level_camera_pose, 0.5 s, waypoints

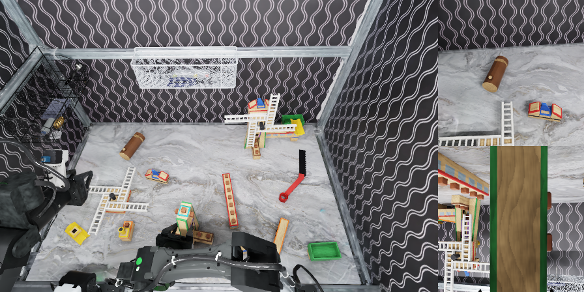R -117 746 267, 18 50 85, -98 0 21, 45. L -385 576 355, 10 43 90, 99 -1 -10, 45. Camera 914, -1 79 62, 100 1 0
R471687317518550585402500521045 L404644339510543590599499490045

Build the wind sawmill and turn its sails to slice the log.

R469683310519550585402501522046 L404644339510543590599499490046
